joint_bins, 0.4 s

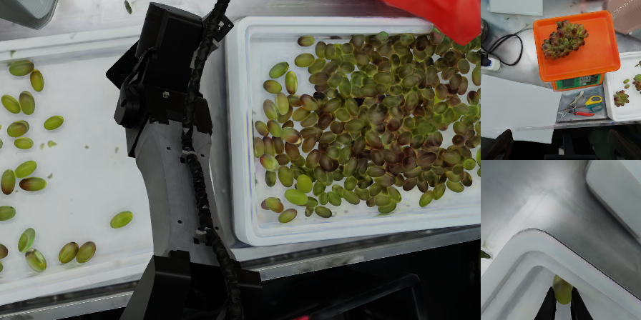R joints -14 131 83 -24 16 29, 449 -371 28, 22 -34 -91, -72 -69 8, 17. L joints 13 78 99 -84 7 11, 275 254 385, 47 -1 -88, 0 -100 2, 93. Camera 377 -51 1054, -4 -38 -92, -4 -92 39

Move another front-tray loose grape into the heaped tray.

127 127 128 128 128 127 46 128 128 128 128 128 128 255
